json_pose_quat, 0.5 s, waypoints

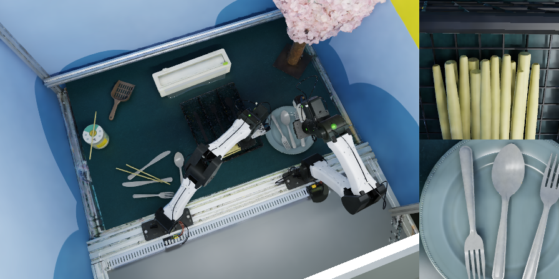R 164 -293 189, 39 0 -92, 0 -100 0, 22. L 217 -93 32, 0 2 -100, -100 -6 0, 15. Camera -124 168 1364, 28 -10 -95, -33 -94 0
{"right": {"position": [0.164, -0.293, 0.189], "rotation": [0.002, 0.980, 0.000, 0.197], "gripper": 0.022}, "left": {"position": [0.217, -0.093, 0.032], "rotation": [0.006, -0.729, 0.684, 0.006], "gripper": 0.015}}

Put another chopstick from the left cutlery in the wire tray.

{"right": {"rotation": [0.002, 0.980, -0.001, 0.197], "gripper": 0.023}, "left": {"position": [0.218, -0.082, 0.093], "rotation": [0.005, -0.763, 0.647, 0.006]}}
